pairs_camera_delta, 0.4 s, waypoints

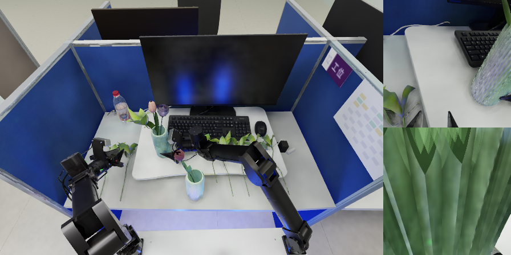R -133 95 903, -97 9 22, 8 -76 65, 72. L -305 99 798, 40 -45 80, 91 12 -39, 24. Camera 854, -2 -64 -77

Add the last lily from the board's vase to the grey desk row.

R: position x=+0 y=+0 z=+0 grip=-6 | L: position x=+76 y=-29 z=-70 rotation rx=+22.6 ry=+9.9 rz=+0.7 grip=+1
